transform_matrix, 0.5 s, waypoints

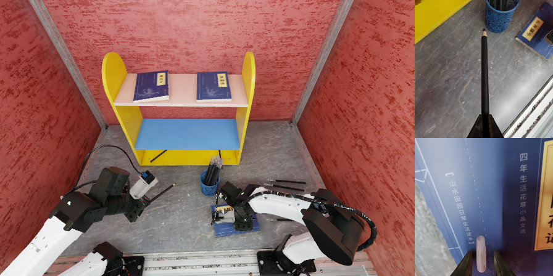R 140 -161 22, 0 -1 -100, 100 -5 0, 24. L 163 177 204, 38 -43 -82, -70 -71 4, 7. Camera -125 -22 855, 66 -2 -75, -3 -100 0
right matrix: 0.053 0.999 0.002 0.140 0.999 -0.053 -0.007 -0.161 -0.007 0.002 -1.000 0.022; gripper: 0.024
left matrix: 0.599 -0.704 0.382 0.163 -0.560 -0.709 -0.428 0.177 0.571 0.042 -0.820 0.204; gripper: 0.007

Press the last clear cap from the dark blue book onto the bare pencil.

right matrix: 0.045 0.999 -0.007 0.137 0.999 -0.045 -0.015 -0.163 -0.015 -0.006 -1.000 0.019; gripper: 0.023
left matrix: 0.489 -0.705 0.513 0.183 -0.486 -0.709 -0.511 0.163 0.724 0.001 -0.690 0.246; gripper: 0.000
